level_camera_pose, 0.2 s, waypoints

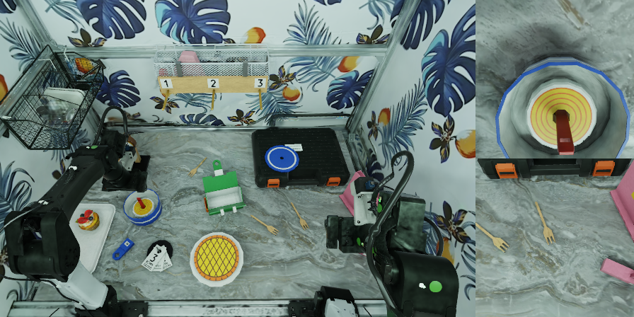R 252 569 264, -1 76 65, 100 0 0, 94. L -355 757 484, 1 97 24, 100 0 -3, 86. Camera 898, 0 78 63, 100 0 0
R563642316499576565600500500094 L411689371501597524600500497086

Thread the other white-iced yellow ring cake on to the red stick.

R563642316499576565600501500094 L409684375502586551600500496092
